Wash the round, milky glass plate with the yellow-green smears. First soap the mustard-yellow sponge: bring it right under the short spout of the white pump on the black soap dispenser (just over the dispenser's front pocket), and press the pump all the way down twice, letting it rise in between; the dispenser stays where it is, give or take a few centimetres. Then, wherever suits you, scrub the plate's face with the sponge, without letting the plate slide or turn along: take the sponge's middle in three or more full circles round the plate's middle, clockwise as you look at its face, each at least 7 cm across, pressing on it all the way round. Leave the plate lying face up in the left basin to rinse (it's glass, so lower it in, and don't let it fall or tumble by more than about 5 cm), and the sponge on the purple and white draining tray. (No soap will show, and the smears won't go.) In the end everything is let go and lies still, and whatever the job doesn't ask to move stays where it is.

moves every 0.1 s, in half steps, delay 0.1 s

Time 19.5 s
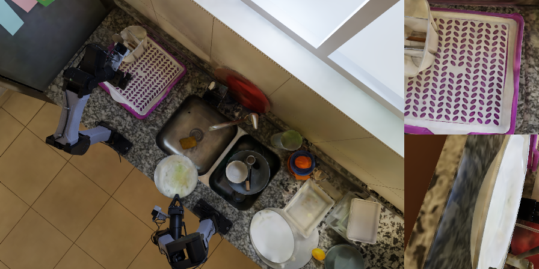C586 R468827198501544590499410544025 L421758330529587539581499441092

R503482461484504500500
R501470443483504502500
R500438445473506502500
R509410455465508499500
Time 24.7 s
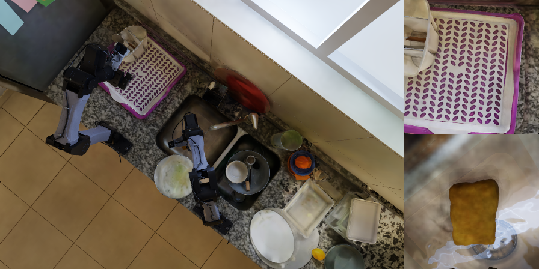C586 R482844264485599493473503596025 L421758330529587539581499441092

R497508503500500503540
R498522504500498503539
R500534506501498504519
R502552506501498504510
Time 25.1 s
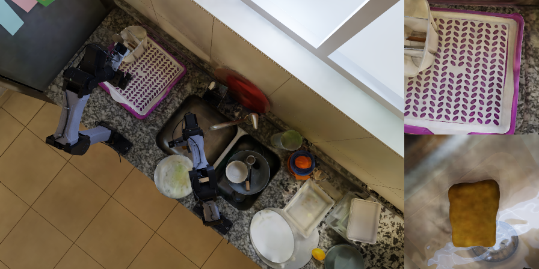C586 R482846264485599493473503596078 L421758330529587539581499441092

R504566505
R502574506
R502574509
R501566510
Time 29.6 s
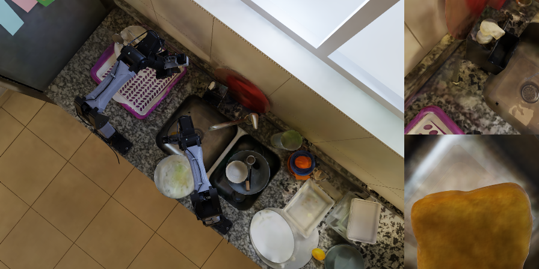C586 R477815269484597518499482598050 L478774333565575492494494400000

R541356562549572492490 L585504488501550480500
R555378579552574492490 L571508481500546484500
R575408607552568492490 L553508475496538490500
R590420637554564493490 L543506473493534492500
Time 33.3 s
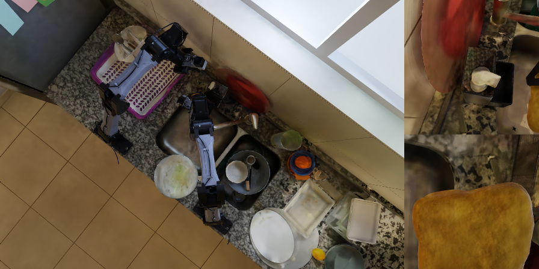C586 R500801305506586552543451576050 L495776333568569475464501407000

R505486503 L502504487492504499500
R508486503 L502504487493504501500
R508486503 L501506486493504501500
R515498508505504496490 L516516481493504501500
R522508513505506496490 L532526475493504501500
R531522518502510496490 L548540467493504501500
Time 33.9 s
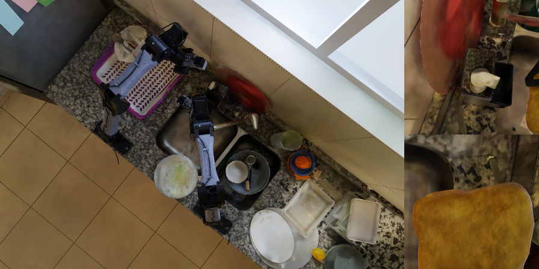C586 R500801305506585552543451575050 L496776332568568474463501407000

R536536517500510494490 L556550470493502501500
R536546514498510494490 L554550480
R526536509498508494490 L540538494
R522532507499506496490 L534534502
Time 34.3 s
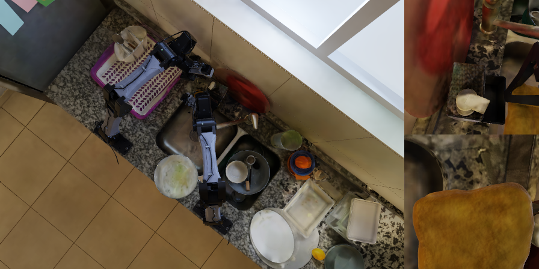C586 R504804308508584553546450573050 L502780326567568470460499408000

R519530507496504495490 L531534502
R521532509496504495490 L531536499
R519534507496504495490 L529538496
R516524510 L524536497
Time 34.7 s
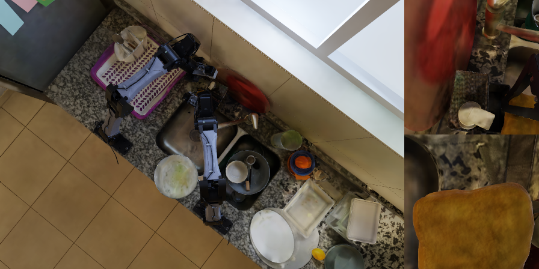C586 R506807309509585552546450573050 L506782325568567470461499408000

R515514511 L521536500
R515514511 L521534500
R515514511 L521536500
R514512509 L518534500
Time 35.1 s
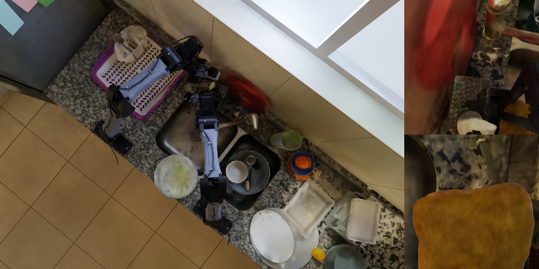C586 R507809310510585552546450573050 L509784324568567470461499408000

R511506509 L513530502
R509502508 L508526503
R509500508 L507526505
R508500506 L508526503
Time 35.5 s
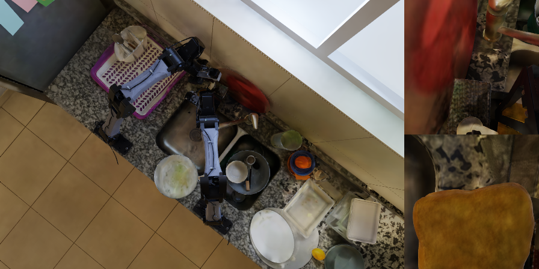C586 R508810311510585552546450573050 L510784324568567471461499408000

R507500505 L507526505
R507502505 L507524505
R505502506 L507524502
R507500505 L505524503
R507502505 L507524502
R505502506 L507524502
R507502505 L505524503
R507500505 L507524502
R507502505 L505524503
R507502505 L505524503
R507502505 L507524502
R507502505 L505524503
R507502505 L505524503
R507502505 L507524502
R505500503 L507524502
R504498502 L505524503
R503498503 L505524503
L505524503
L505524503
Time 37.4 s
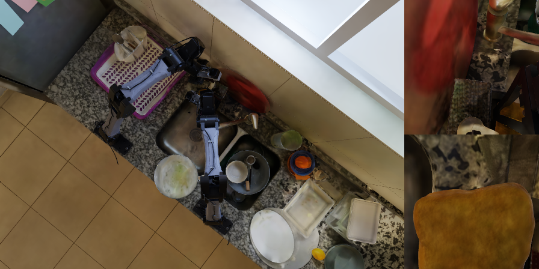C586 R508810311510585552546450573050 L510784324568567471461499408000

L507524502
L507522502
L504516502
L504508502
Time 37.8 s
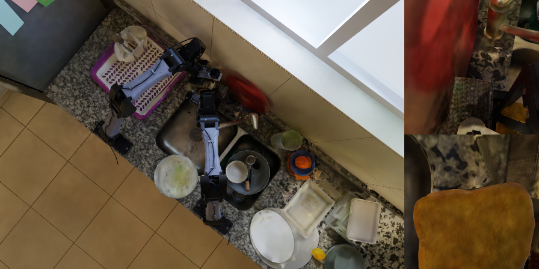C586 R508810312511585552546449573050 L510787324567568471462498408000

L503506500
L501506502
L501530502
L501554502
L491576502498496510500
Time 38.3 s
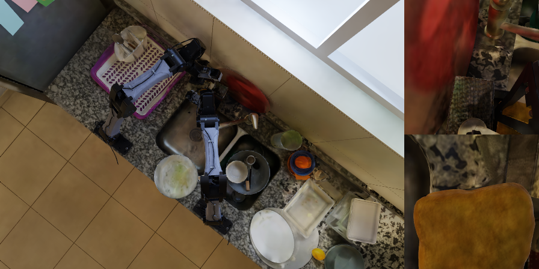C586 R508810312511585552546449573050 L510790324567568470462497408000

L484570506500494516500
L481558506502494517500
L471576506502492527500
L459604504499490538500
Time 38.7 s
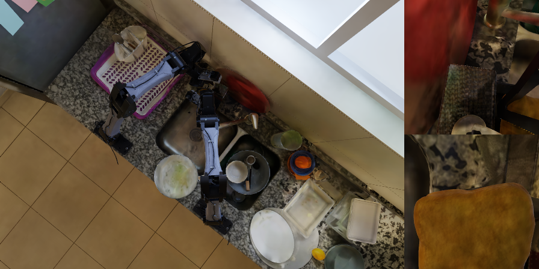C586 R509810312511585552546449573050 L510796324566568470462496408000

L453614504497488542500
L454612505497490542500
L456612504497490542500
L456612504497490542500
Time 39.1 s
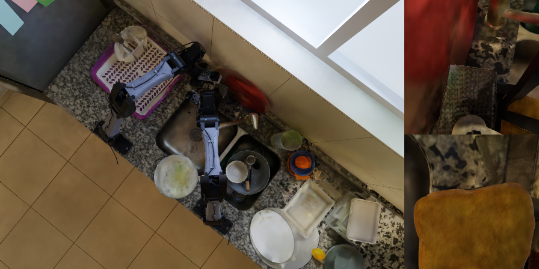C586 R509810312511585552546449573050 L510796324567568470462497408000

L456612504497490542500
L456612504497490542500
L454612505497490542500
L464580505498492534500
L473550502500494527500
L481516503500496518500
L491482502501498510500
L498456501500500500500
L506438500502502493500
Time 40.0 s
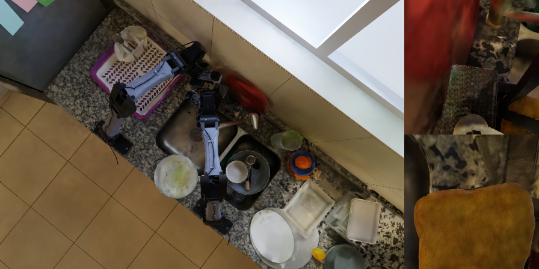C586 R509810312511585552546449573050 L510794325566569471462498407000

L502458496
L499472496
L495490494
L493494492494502502500
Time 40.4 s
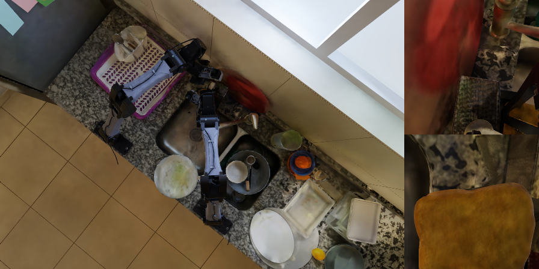C586 R509810312511585552546449573050 L511788325568568473462501407000

L496518493
L496542493
L485568495494498511500
L480568499496496514500
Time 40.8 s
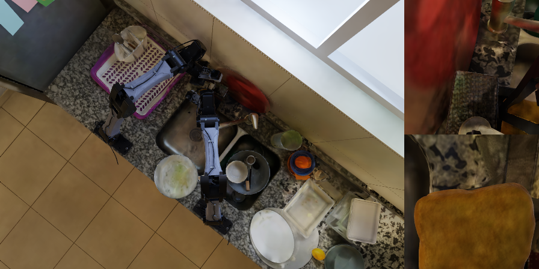C586 R509810312511585552546449573050 L510793325566569472462498407000

L477558501497496518500
L477548501497496518500
L470560499497494524500
L467572499497494527500
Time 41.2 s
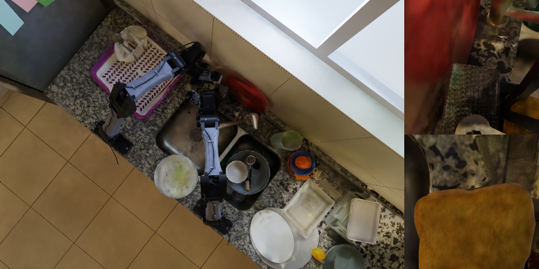C586 R509810312511585552546449573050 L510796325566569471462497407000

L465580499495492531500
L463584500495492531500
L460590500495492534500
L459596501495492536500
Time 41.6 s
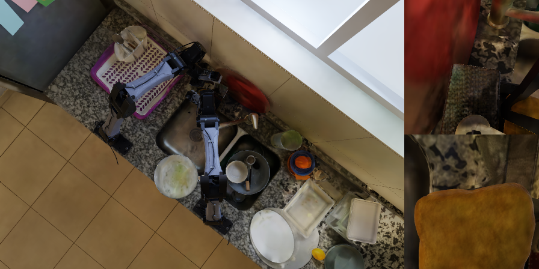C586 R509810312511585552546449573050 L510796325567569472462498407000

L456600501493492538500
L455606500493490541500
L453612501494490542500
L453612501494490542500
L453610501494490542500
L453610501494490542500
L452610499494490542500
L452610499494490542500
L453610501494490542500
L453610501494490542500
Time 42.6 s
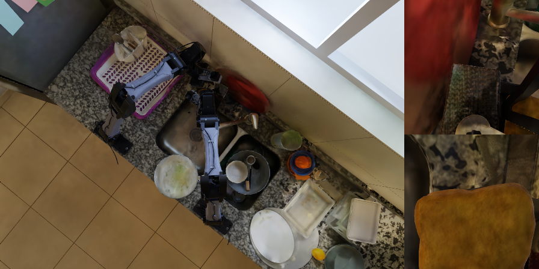C586 R509810312511585552546449573050 L510796325567569472462498407000

L453610501494490542500
L453610501493490543500
L453610501494490542500
L453610501494490542500
L452610499494490542500
L453610501494490542500
L453610501493490543500
L452610499493490543500
L452610499493490543500
L461578504493492535500
L470546508494494529500
L477514504496496522500
L483482499496498514500
L488446495498500504500
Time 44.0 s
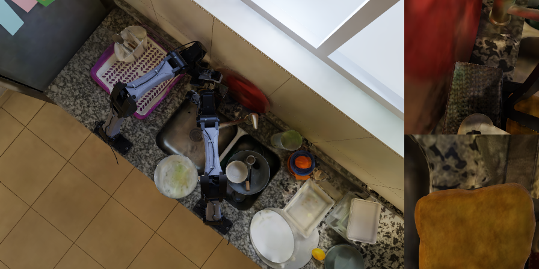C586 R509810312511585552546449573050 L510795326565571472463497407000

L493418492499502496500
R493488485 L445420498489498502500
R484478472 L396428503478492508500
R465456448500508503490 L352458472462486520500
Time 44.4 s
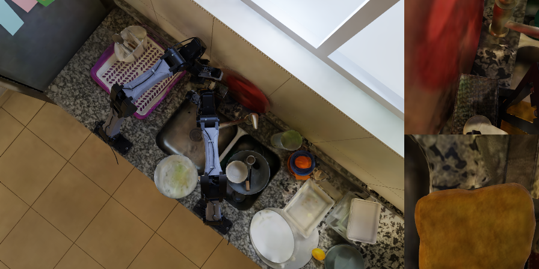C586 R509810312511585552546449573050 L509787326566570472464497407000

R453434422498514504490 L325460445456480525500
R423398400502534511490 L330464401450478528500
R403376385506550519490 L347468379447476527500
R410394366504568526490 L365488366446476529500
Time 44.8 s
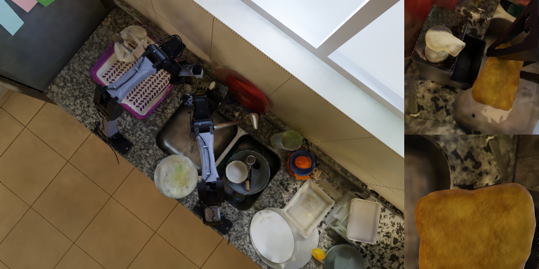C586 R501804304513586550553451570050 L485788321558574465477474406000

R428422353501578528490 L372502362442472531500
R459456343498586528490 L385510359445470532500
R476484332497590527490 L397512354447470530500
R490502326495590528490 L414514347450472528500
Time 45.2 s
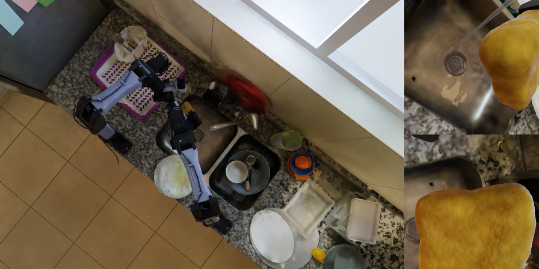C586 R485793283517587546580461545050 L463794298548574453500446416000

R489506329497590527490 L432518342453474522500
R492504332501590526490 L446522343456474520500
R492502335504590526490 L454526349460472518500
R493504334503592524490 L470528367463472516500
